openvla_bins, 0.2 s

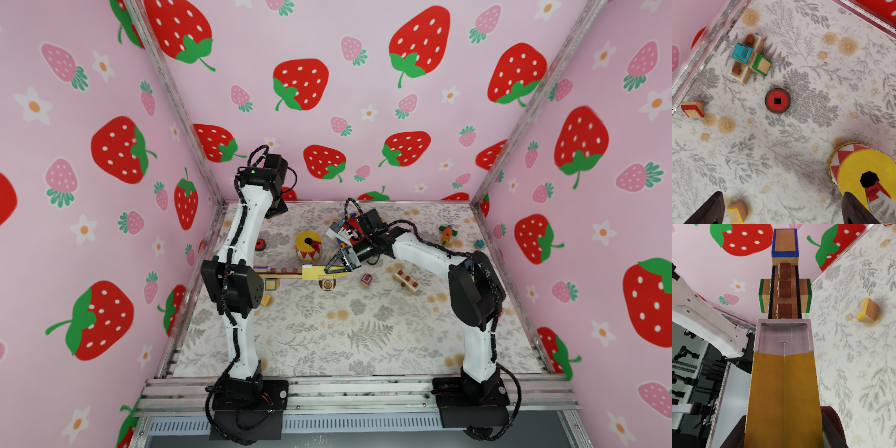R -23 131 800, -89 46 -7, -5 5 100, 38. L -226 -28 856, -33 28 90, 82 -39 42, 69. Camera 904, 2 -63 -78

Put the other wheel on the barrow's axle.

128 128 128 128 128 128 0 121 132 142 123 130 123 193
